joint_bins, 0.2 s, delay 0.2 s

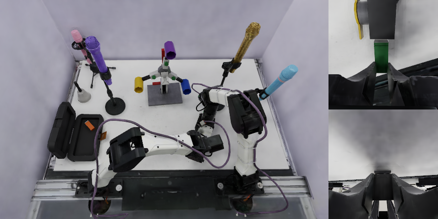R joints 17 121 75 -65 -16 37, 231 -161 18, -39 17 -90, -39 -92 0, 32. L joints -77 123 93 -47 -18 -53, 131 -117 46, 35 -13 -93, -37 -93 -1, 22. Camera -157 12 948, 51 1 -86, -1 -100 -1

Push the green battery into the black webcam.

128 128 128 128 128 128 2 128 128 128 128 128 128 0
